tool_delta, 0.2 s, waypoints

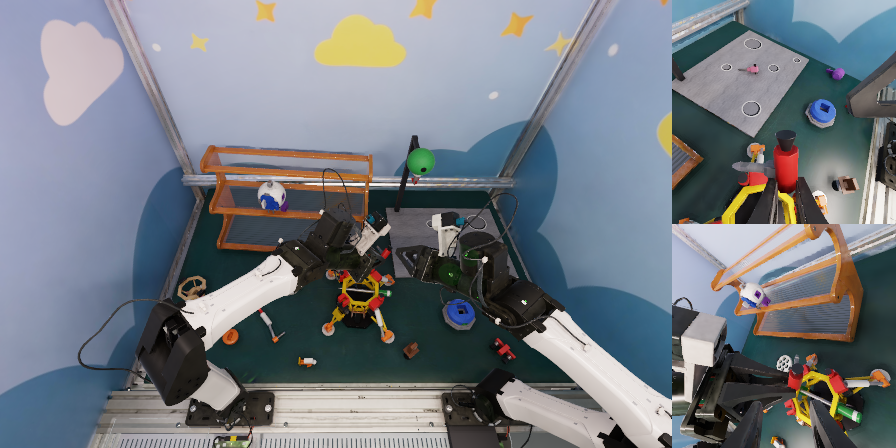R 168 573 392, -60 42 68, 74 62 27, 34. L 115 626 412, 78 54 32, 48 -18 -86, 14. Camera 882, 2 77 64, 100 -2 0

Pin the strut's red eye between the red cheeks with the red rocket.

R500500500500500500501 L516501491500506503486
